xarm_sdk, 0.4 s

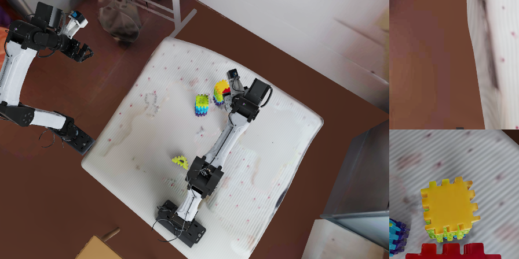R 493 -184 219, 39 56 -73, 82 -57 0, 52. L 274 352 315, 48 0 -88, 0 -100 0, 94. Camera 30 -353 1234, 25 18 -95, 60 -80 0
right.set_servo_cartesian([492.6, -184.2, 218.9, 179.7, -42.9, 55.6])
right.set_gripper_position(466)
left.set_servo_cartesian([274.0, 351.9, 315.3, 179.8, -29.0, -0.1])
left.set_gripper_position(847)

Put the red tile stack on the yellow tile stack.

right.set_servo_cartesian([505.2, -162.4, 220.8, 181.0, -47.2, 61.6])
right.set_gripper_position(291)
left.set_servo_cartesian([274.1, 351.7, 315.4, 179.8, -29.0, -0.2])
left.set_gripper_position(850)
